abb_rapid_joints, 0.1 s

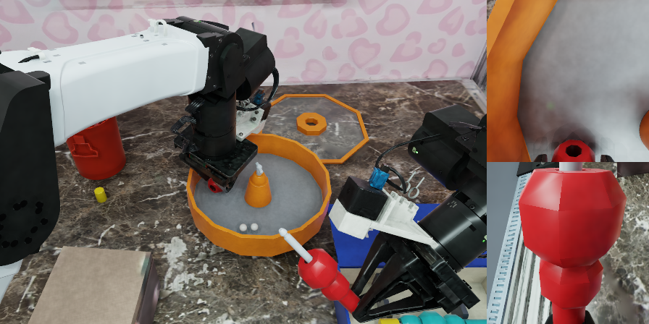R joints 19 77 51 -68 -53 -65, 139 -116 146, -31 74 -59, 91 6 -40, 15. L joints -38 129 114 -67 -6 3, 386 31 78, 18 0 -98, -63 -77 -11, 33. Camera -56 19 543, 71 -4 -70, -6 -100 0
T_ROB_R: MoveAbsJ [19.5,77.1,50.6,-68.0,-53.2,-65.4], vmax, fine, tool0;
T_ROB_R: g_MoveTo 15.5;
T_ROB_L: MoveAbsJ [-37.6,129.5,114.4,-66.9,-6.2,2.6], vmax, fine, tool0;
T_ROB_L: g_MoveTo 33.0;

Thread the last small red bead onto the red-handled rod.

T_ROB_R: g_MoveTo 0.0;
T_ROB_L: MoveAbsJ [-37.6,129.4,112.6,-65.6,-6.3,2.3], vmax, fine, tool0;
